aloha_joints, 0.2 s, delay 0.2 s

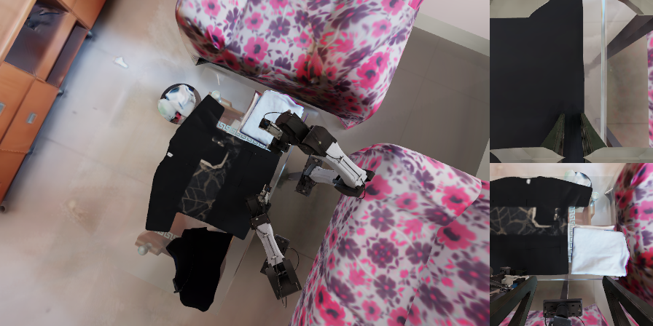R joints -14 76 97 -84 -5 -10, 272 -278 318, 46 -2 -89, -3 -100 0, 92. L joints -44 94 42 -19 18 43, 191 -22 18, 1 -43 -90, -100 0 -1, 24. Camera 307 -74 1174, 3 -7 -100, -91 -41 0
[-0.761, 1.642, 0.732, -0.336, 0.307, 0.758, 0.26, -0.238, 1.335, 1.701, -1.462, -0.089, -0.180, 1.00]

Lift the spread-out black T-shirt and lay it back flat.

[-0.760, 1.642, 0.725, -0.350, 0.311, 0.761, 0.00, -0.238, 1.335, 1.701, -1.462, -0.089, -0.180, 1.00]
